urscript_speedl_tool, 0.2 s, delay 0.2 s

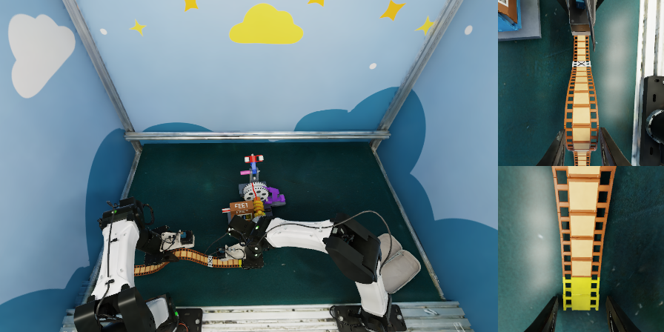R 6 892 296, -20 98 -2, -10 0 99, 50. L -213 771 276, 44 89 5, 9 1 -100, 34. Camera 906, 1 78 63, 100 -2 0

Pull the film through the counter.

speedl(in_tool([0.000, 0.000, 0.000, 0.00, 0.00, 0.00]), a=5) # right
rq_move(255) # right
speedl(in_tool([0.000, 0.000, 0.000, 0.00, 0.00, 0.00]), a=5) # left
rq_move(255) # left
